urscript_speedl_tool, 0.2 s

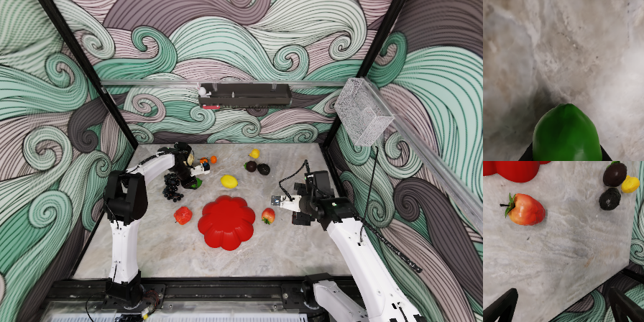R 202 622 326, -11 85 52, 12 -51 85, 94. L -234 773 505, 22 97 7, 42 -3 -91, 42. Camera 799, 0 76 65, 100 0 0

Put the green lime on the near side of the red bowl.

speedl(in_tool([0.000, 0.000, 0.000, 0.00, 0.00, 0.00]), a=5) # right
rq_move(0) # right
speedl(in_tool([0.046, 0.114, -0.134, 0.07, 0.04, 0.03]), a=5) # left
rq_move(151) # left
